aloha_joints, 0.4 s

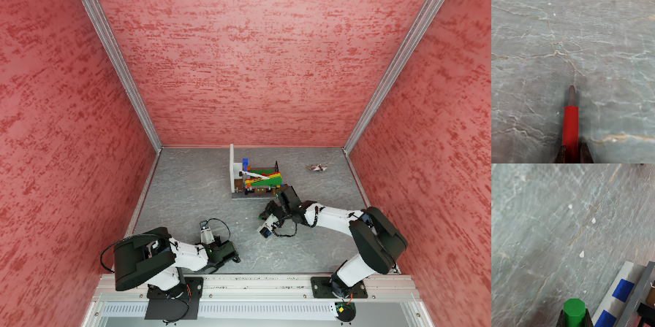R joints 37 92 45 -6 -22 -104, 264 -28 64, 21 63 -74, 45 61 65, 14. L joints -64 83 15 -10 -54 -75, 197 212 13, 78 25 -58, 30 -95 -1, 11. Camera -126 56 892, 64 -1 -77, 0 -100 1
[-1.115, 1.446, 0.262, -0.178, -0.941, -1.308, 0.12, 0.644, 1.611, 0.786, -0.111, -0.391, -1.816, 0.15]

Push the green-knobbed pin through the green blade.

[-1.115, 1.446, 0.262, -0.178, -0.941, -1.308, 0.00, 0.722, 1.786, 1.088, -0.622, -0.208, -1.809, 0.00]
